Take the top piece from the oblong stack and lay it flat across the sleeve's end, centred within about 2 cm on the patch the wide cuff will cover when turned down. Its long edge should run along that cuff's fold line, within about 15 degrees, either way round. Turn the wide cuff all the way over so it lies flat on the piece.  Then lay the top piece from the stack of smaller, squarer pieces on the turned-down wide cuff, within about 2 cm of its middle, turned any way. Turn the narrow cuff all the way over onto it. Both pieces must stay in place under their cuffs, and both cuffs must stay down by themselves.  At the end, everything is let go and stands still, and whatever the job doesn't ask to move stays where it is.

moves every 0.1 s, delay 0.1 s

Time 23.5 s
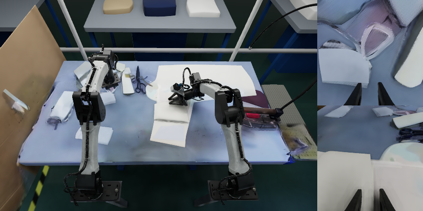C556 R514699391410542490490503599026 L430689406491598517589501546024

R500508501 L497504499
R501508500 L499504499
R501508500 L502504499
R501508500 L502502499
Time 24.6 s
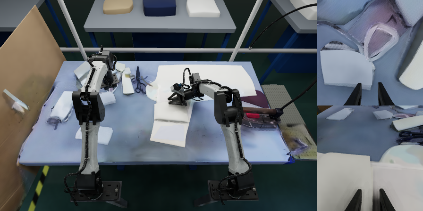C556 R514699392409541490490503599026 L428691405491598515589501545024

R501506499 L501498500
R501506499 L501498501
R501506499 L501498501
R501506499 L501497501
R501506499 L501497501
R501506499 L500497501
R501506499499501498474 L500497501
R501506499500501498474 L500497501
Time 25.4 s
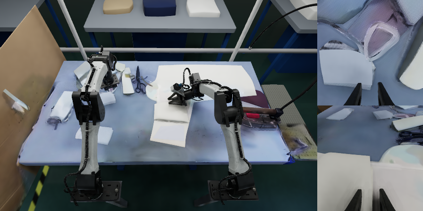C556 R513700392409541490490503599010 L428691405491598515589501545024

R502505499499501499490 L500498501
R502505500 L500498501
R502505500 L500498501
R502505500 L500498501
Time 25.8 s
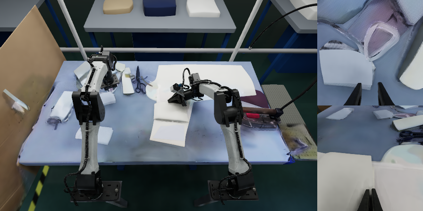C556 R513700391409541489490503599004 L428691405491598515589501545024

R502505500 L500498501
R502505500 L500498501
R502505500 L500498501
R502505500 L500498501
R502505500 L500498501
R502505500 L500498501
R502505500 L500498501
R502505500 L500498501
R502504500 L500498501
R502505500 L500498501
R502505500 L500498501
R502505500 L500498501
R502505500
R501500502503501498497
R500496503506501498497
R500492504510501498497
R500487504515501497497
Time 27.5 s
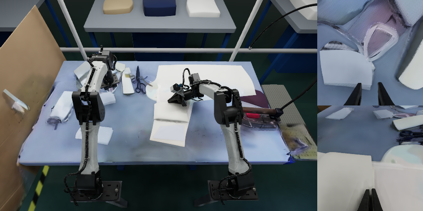C556 R513700391409541490490501599004 L428691405491598516589501545024

R500480503519501497497
R500476503522501496497
R499471504526501495497
R499468504528500495497
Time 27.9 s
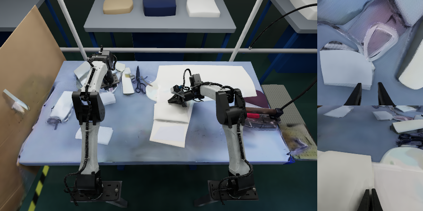C556 R513698390409542495491491599004 L428691405491598516589501545024

R499467503529500495497
R499466502529500495497
R499466501529500496497
R499466500529500496497
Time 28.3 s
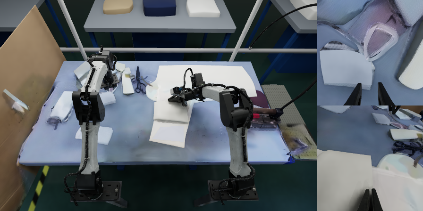C556 R513693389410544504491473596004 L428691405491598516589501545024

R499467498528500496497
R499467497528500496497
R499467496528500496497
R499468495528500496497
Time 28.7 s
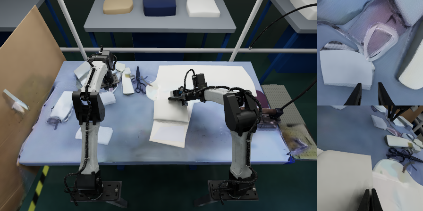C556 R513687386411544512490455589004 L428691405491598516589501545024

R499469493528500496497
R499469492528500496497
R499470491528501496497
R499471491528501496497
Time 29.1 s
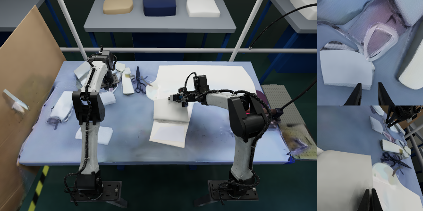C556 R513682383412543521489439578004 L428691405491598516589501545024

R499472490527501496497
R500473490527501497497
R500474489527501497497
R500474488527501497497
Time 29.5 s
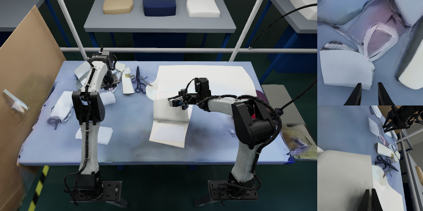C556 R512678379413540529488425565004 L428691405491598516589501545024

R500475488527501497497
R500476487526501497497
R501477487526501497497
R501477486526501497497
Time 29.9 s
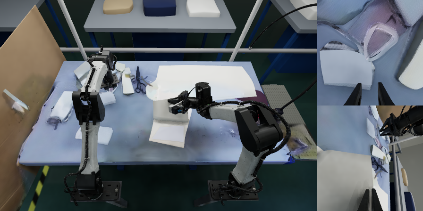C556 R511675374414535536486414549004 L428691405491598516589501545024

R502478486527501497497
R502479485527501497497
R502480485526501497497
R503481485526501497497
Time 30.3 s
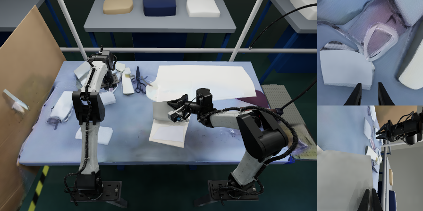C556 R510673369414529543484406531004 L428691405491598516589501545024

R504482485526501498497
R504483484526500498497
R505483484526501498497
R505483484525500498497
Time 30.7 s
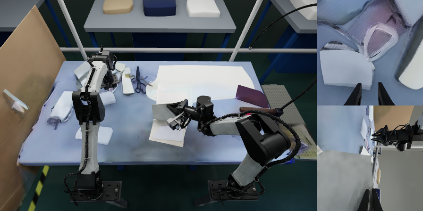C556 R509672363415521548483402511004 L428691405491598516589501545024

R505484483524500498497
R505485483524500499497
R505487483524500499497
R505488483523500499497
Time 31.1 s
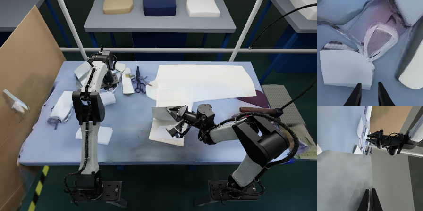C556 R509672358415512551480402490004 L428691405491598516589501545024

R505491484520500499497
R505493486517500500497
R505494488514500500497
R505495491511499500497
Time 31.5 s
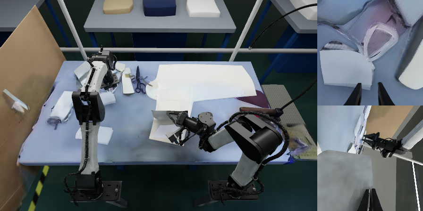C556 R509673353415506553479405475004 L428691405491598516589501545024

R505496492508499500497
R504498493506499500497
R504497493504499500497
R503499493503499500497
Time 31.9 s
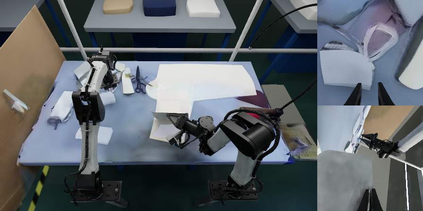C556 R509674351415501553478409466004 L428691405491598516589501545024

R503500493503499500497
R504500494
R504499496
R504498498
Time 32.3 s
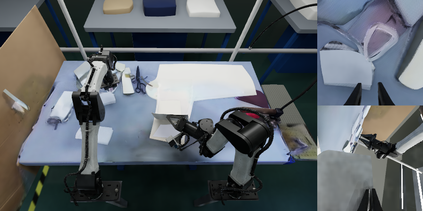C556 R509674350415499553477410462004 L428691405491598516589501545024

R504498498
R504498498
R504498498
R504498498
R503498498
R501498499
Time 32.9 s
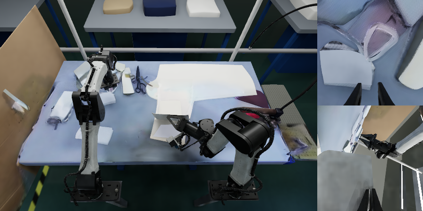C556 R510674350415500553477410462004 L428691405491598516589501545024

R500498500
R499498500
R498498499
R498499499
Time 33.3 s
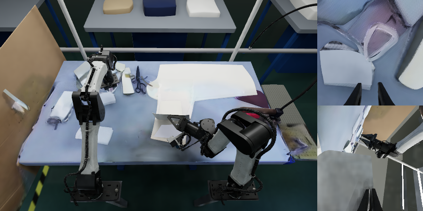C556 R511674350415500553477410463004 L428691405491598516589501545024

R498499499
R498499499
R498498499
R498499499
R498499499
R498497499499499501540 L500500500500500500510
R498496498499499501540 L500500500500500500510
R498491496502499500540 L500500500500500500506
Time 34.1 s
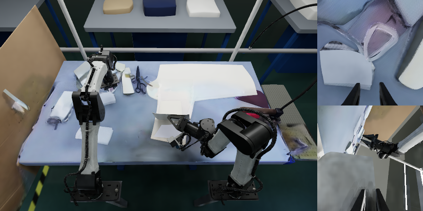C556 R511677350415505553476408470042 L428691405491598516589501545033

R498481494507499501520
R497478492507503505513
R496479492504506508500
R494481489499510511500
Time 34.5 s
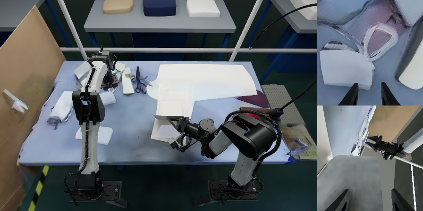C556 R511678348416508553475406475061 L428691405491598516589501545033

R494477491497514514500
R497473496496518514500
R500470502496521514500
R504471508494523512500
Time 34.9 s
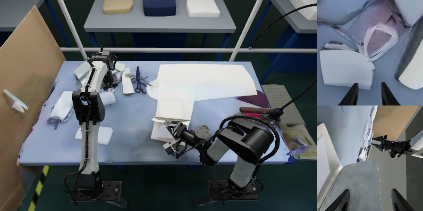C556 R508680342421512560479403492061 L428691405491598516589501545033

R506479510491524509500
R506484510489524507500
R504486511489523506500
R502486512488522506500
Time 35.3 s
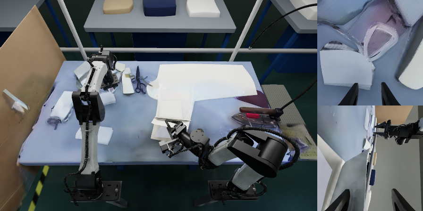C556 R509679342436520574485402514061 L428691405491598516589501545033

R502487511487522506500
R501492507485519505500
R500496503483516505500
R499500500482513505500
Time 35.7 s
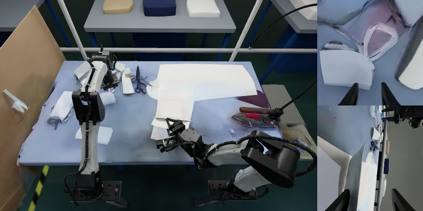C556 R510680343449533579490406533061 L428691405491598516589501545033

R498501499482511505500
R495499498485509505500
R493496498489507505500
R491495493494504505500
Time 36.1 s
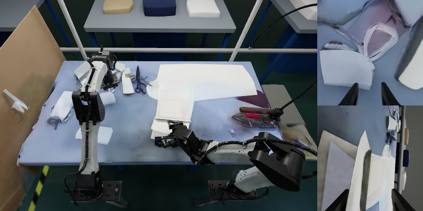C556 R512687341459553574497418557061 L428691405491598516589501545033

R489494491497502505500
R486489484501501505500
R485484480504500505500
R486479475506499505500
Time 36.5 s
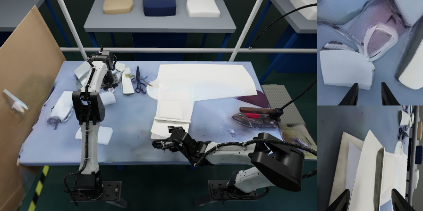C556 R511691334461560570498423564061 L428691405491598516589501545033

R489478474507500505500
R498467480501499505500
R504457485494498505500
R505456494494498505500
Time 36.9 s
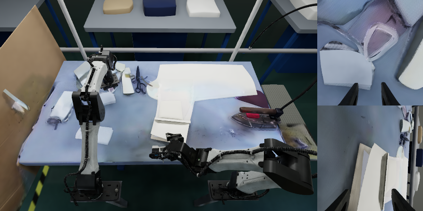C556 R511687325460561568498425566061 L428691405491598516589501545033

R502452499489495505500
R504456501484492504500
R502466501487492503500
R501473510487490505500
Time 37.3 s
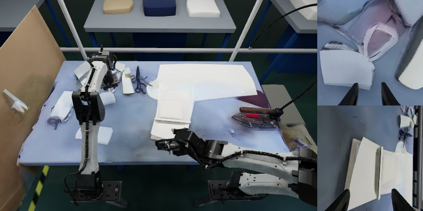C556 R515676327459568561503434575061 L428691405491598516589501545033

R501486520486488505500
R501487528488488506500
R494486532491486507500
R489488532492483508500
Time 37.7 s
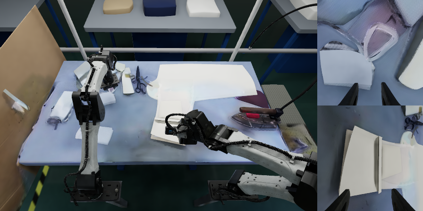C556 R523675335458578547508452587061 L428691405491598516589501545033

R490489538493483509500
R488487530498484509500
R488487530499484509500
R489487533498483509500
